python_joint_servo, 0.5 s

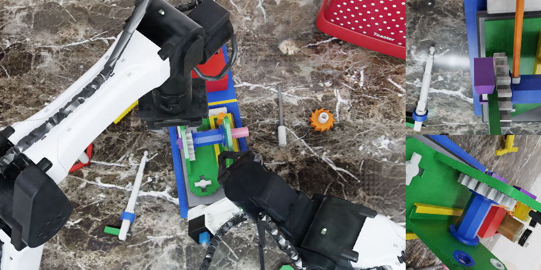R joints 61 70 41 -15 24 -84, 224 -42 138, 66 38 -64, 42 52 74, 31. L joints -40 122 118 -91 2 -46, 289 48 144, -10 2 -99, 9 -100 -3, 37. Camera 1 -2 853, 36 1 -93, 0 -100 -1
right.servo_j([1.060, 1.220, 0.717, -0.260, 0.415, -1.466])
right.gripper.move(0.031)
left.servo_j([-0.700, 2.125, 2.054, -1.581, 0.042, -0.795])
left.gripper.move(0.037)

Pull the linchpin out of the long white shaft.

right.servo_j([1.076, 1.203, 0.702, -0.232, 0.437, -1.453])
left.servo_j([-0.665, 1.728, 1.617, -1.443, 0.009, -0.481])
left.gripper.move(0.039)
